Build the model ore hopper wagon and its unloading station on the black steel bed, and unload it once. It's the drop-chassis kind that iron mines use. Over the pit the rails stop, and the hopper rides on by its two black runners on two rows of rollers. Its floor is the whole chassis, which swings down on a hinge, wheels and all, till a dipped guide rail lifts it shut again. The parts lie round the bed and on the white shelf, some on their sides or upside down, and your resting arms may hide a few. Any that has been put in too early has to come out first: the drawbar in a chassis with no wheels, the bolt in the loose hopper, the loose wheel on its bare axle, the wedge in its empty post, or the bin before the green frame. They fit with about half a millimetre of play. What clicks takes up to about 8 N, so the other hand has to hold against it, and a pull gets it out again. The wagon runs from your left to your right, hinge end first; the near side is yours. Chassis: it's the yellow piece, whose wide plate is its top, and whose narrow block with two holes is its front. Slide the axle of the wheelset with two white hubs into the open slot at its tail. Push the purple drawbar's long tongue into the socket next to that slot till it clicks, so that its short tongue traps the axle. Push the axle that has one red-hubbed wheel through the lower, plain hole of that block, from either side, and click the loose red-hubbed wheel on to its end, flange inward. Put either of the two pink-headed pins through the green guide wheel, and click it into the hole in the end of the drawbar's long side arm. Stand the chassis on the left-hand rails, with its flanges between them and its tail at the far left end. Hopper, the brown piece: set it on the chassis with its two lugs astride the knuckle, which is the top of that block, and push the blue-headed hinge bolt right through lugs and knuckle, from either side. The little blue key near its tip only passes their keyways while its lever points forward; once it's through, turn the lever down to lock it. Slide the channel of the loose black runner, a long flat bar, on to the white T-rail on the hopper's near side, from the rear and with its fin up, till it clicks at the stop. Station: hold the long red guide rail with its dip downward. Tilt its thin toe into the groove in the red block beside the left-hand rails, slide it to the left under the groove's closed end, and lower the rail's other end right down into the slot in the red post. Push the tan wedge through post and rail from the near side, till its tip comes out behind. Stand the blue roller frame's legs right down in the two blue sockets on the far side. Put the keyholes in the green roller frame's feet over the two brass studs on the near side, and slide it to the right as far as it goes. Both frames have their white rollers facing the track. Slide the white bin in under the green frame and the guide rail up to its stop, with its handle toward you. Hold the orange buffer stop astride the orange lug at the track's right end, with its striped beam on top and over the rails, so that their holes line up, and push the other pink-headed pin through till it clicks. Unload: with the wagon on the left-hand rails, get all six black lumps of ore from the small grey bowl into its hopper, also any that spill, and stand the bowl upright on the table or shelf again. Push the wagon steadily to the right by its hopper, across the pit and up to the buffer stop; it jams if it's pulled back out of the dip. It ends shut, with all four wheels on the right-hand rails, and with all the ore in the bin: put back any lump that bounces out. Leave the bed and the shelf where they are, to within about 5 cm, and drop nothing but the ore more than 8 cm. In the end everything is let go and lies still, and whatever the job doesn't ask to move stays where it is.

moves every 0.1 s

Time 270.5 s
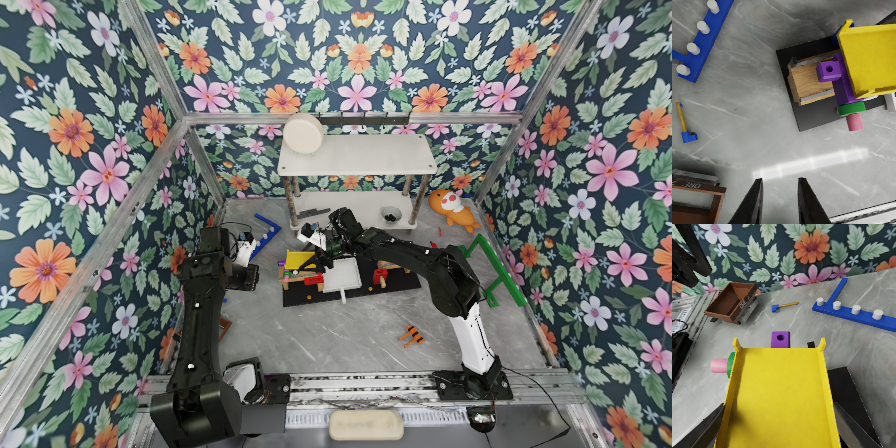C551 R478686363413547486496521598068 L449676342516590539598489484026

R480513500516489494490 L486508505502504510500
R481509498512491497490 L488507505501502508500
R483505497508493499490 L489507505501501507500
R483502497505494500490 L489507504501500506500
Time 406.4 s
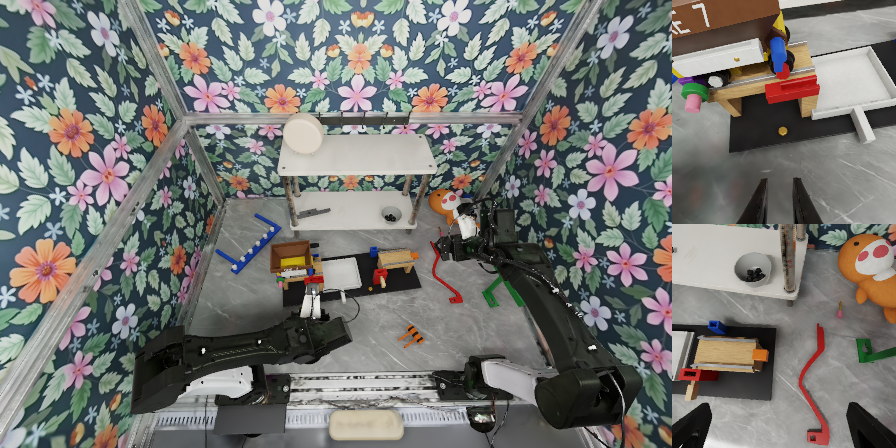C551 R589666368479573565597506524094 L489695330491561579599513501019

R464492522509480506500
R460492520510480508500
R458493519509480509500
R463494515508483508500
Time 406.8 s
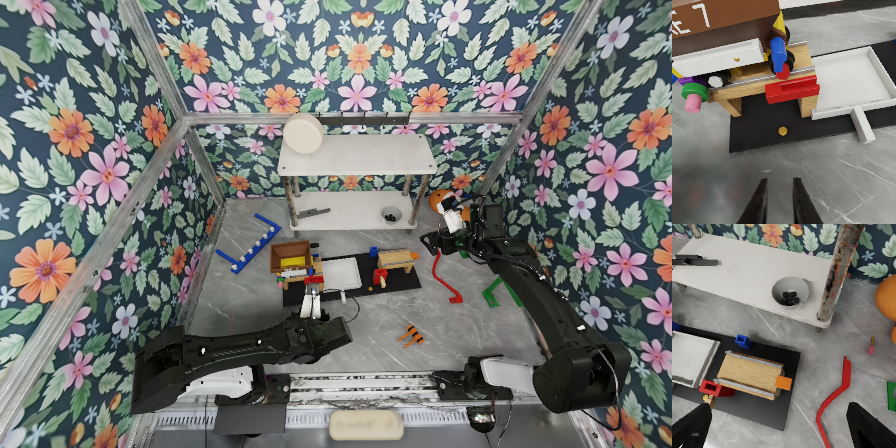C551 R579666375463567565590509542094 L489695330491561579599513501019

R460499514507481508500
R457499513508480509500
R464500509506483508500
R460502506506481509500
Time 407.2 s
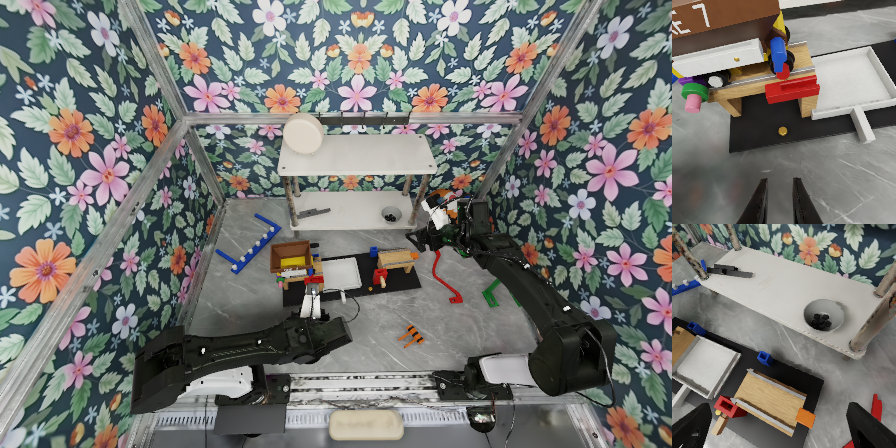C551 R568667380449560562582511557094 L489695330491561579599513501019

R458500505508479510500
R464500503506482508500
R461502501507480509500
R459500500508479509500
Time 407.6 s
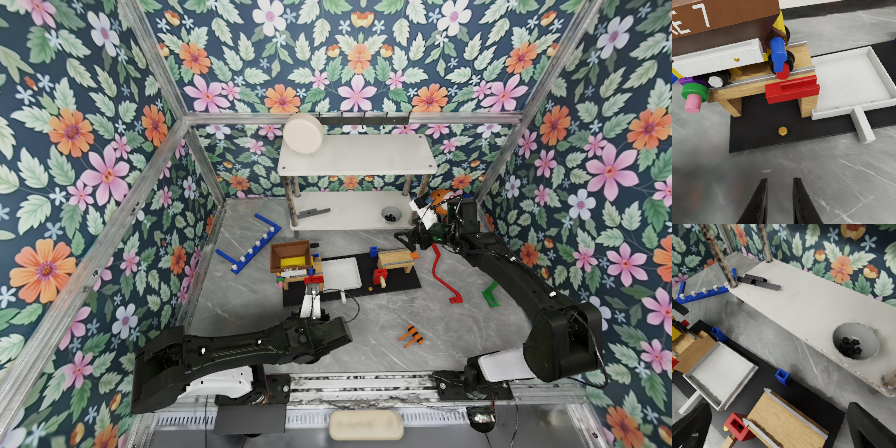C551 R558668382436552556570512570094 L489695330491561579599513501019

R453503497509476510500
R451507494508474510500
R453508490508474509500
R455507487509474509500
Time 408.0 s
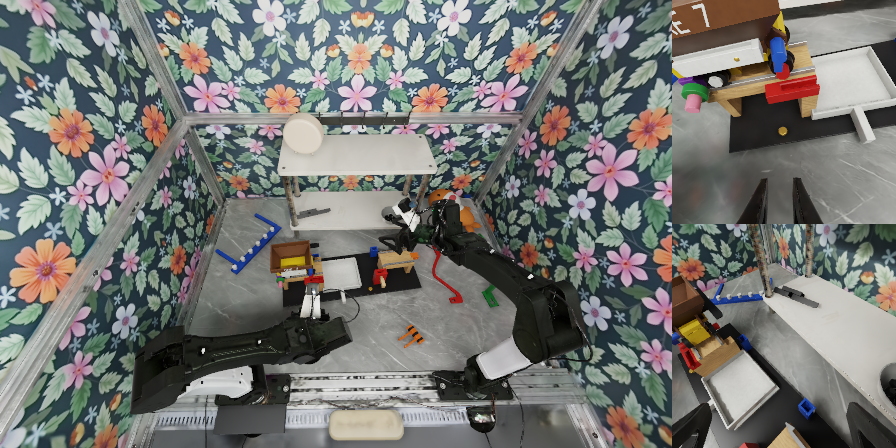C551 R545672382421544543552511585094 L489695330491561579599513501019

R457508483509474509500
R459510480509474510500
R463512479507475509500
R467513478506477508500
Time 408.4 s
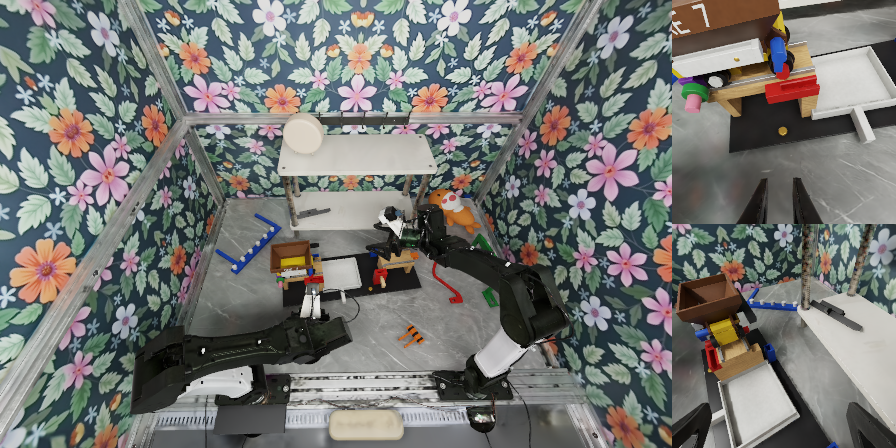C551 R533676378410535527531507595094 L489695330491561579599513501019

R471511477505479507500
R474511477505480507500
R476511476504480507500
R478513475504481507500
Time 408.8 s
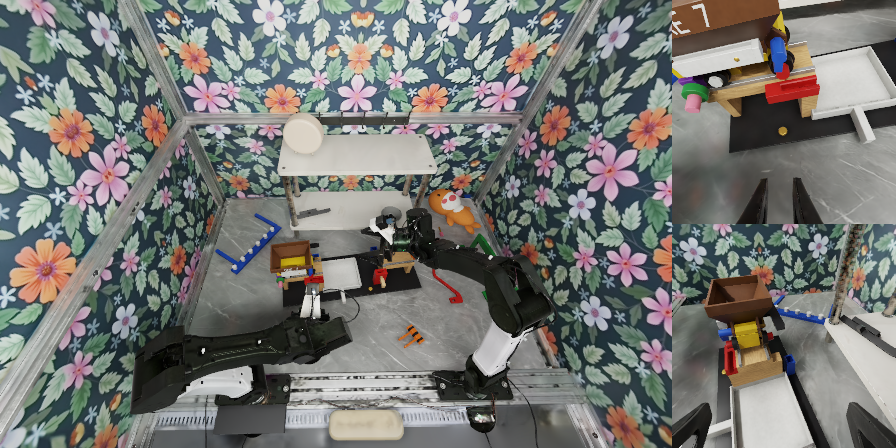C551 R525680374405528513514502599094 L489695330491561579599513501019

R478514474503481507500
R477514474503481507500
R474518478502483505500
R472522481501485503500
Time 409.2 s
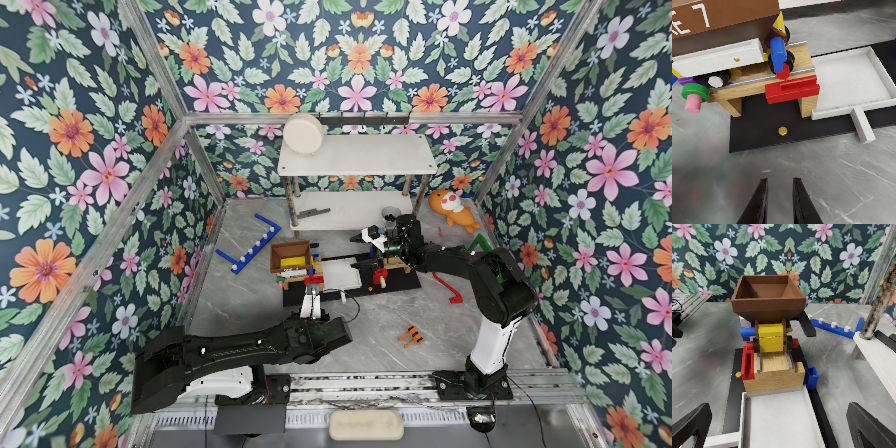C551 R517686368403523499499498600094 L489695330491561579599513501019

R467522487499487501500
R462519493498489500500
R461514497498490500500
R475509498497493500500
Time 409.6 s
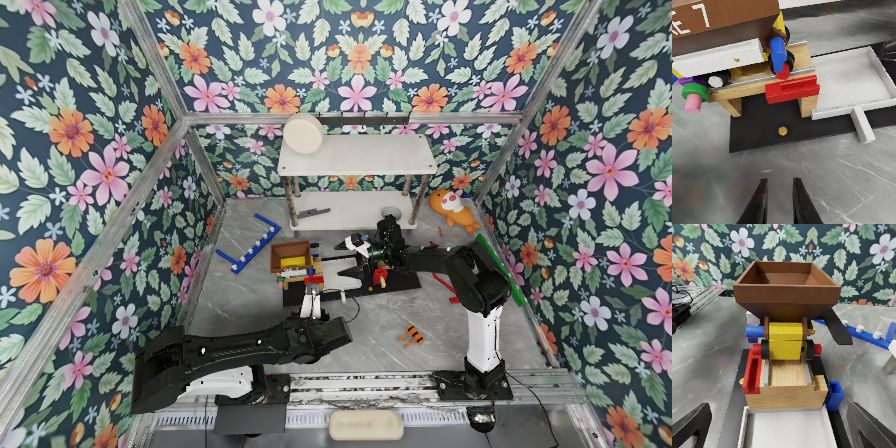C551 R506693366403523489488498599094 L489695330491561579599513501019

R479509501497497499500
R482509504496499498500
R479509506497500497500
R480509505496500497500
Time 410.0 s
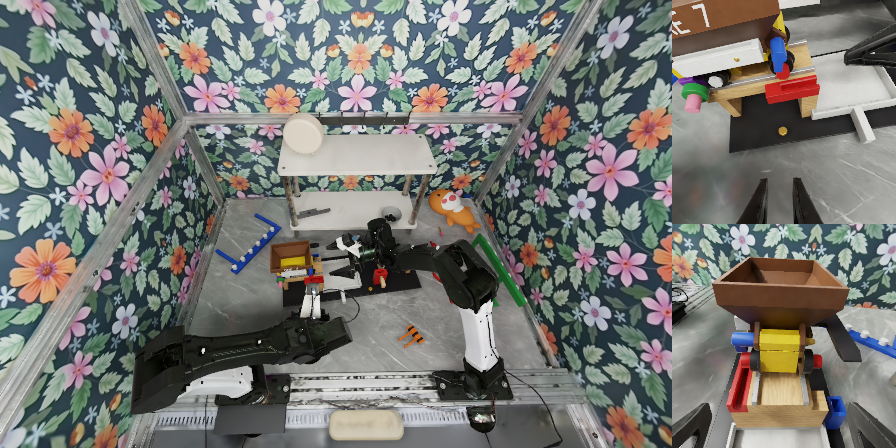C551 R499695368404524487486496599094 L489695330491561579599513501019

R486509503495500497500
R489509501494500497500
R491509498494500497500
R490508496493499497500
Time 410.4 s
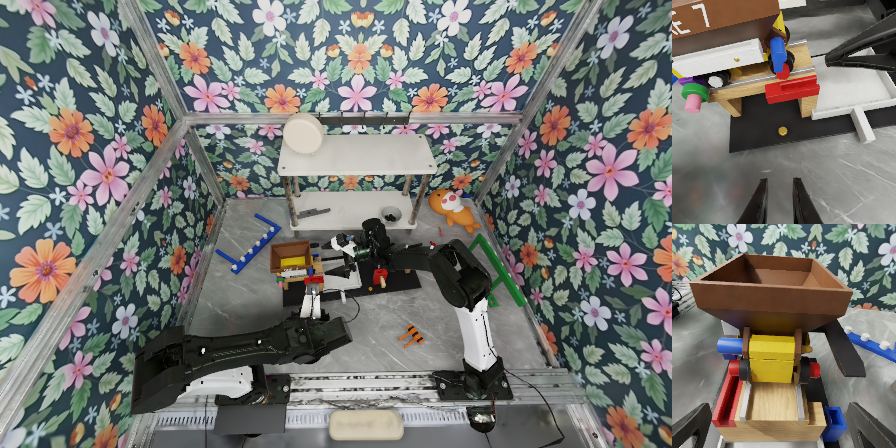C551 R496696368404524487486495599094 L489695330491561579599513501019

R489507495494498498500
R489506496494498498500
R490507496494499498500
R493506497494499498500
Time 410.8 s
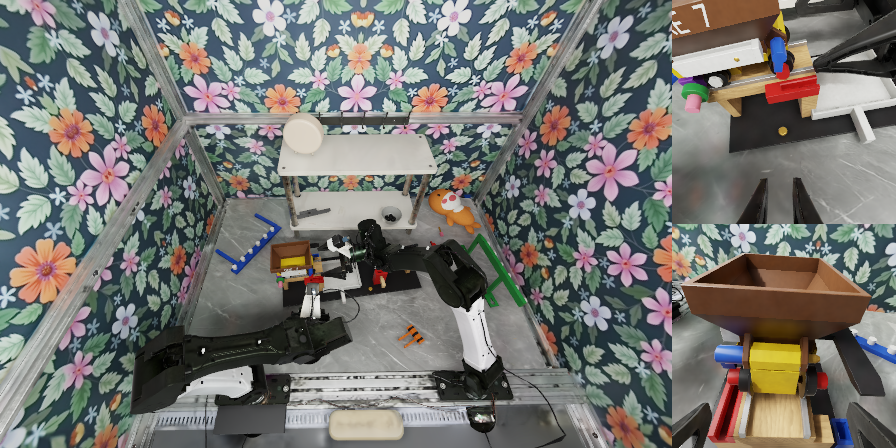C551 R493696367404524486484495599094 L489695330491561579599513501019

R496505497494499498500
R498504499494500498500
R498504499494500498500
R498504499495500498500
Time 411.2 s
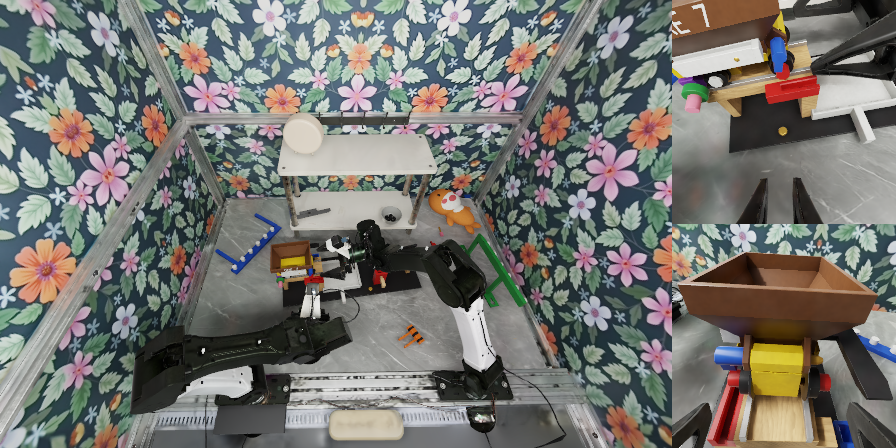C551 R493697367404524485484496599094 L489695330491561579599513501019

R499504499495500498500
R499504498495500498500
R499504498496500498500
R499503498497499499500
